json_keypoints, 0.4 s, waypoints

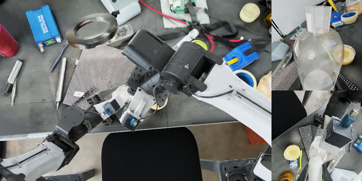R 241 33 219, 1 39 -92, 53 78 34, 24. L 268 77 108, 59 -77 -27, -80 -49 -34, 50. Camera 89 44 820, 26 -2 -97, -8 -100 0
{"right": {"points": [240.2, -14.2, 329.3, 229.4, 15.4, 211.4, 252.9, 50.0, 226.3]}, "left": {"points": [197.9, 169.0, 139.8, 240.1, 59.8, 96.1, 296.1, 94.3, 119.7]}}

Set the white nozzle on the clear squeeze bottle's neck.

{"right": {"points": [243.9, -10.3, 318.6, 238.8, 23.4, 201.9, 259.7, 53.4, 216.2]}, "left": {"points": [197.6, 169.3, 141.1, 242.0, 61.3, 98.9, 293.0, 92.7, 120.3]}}
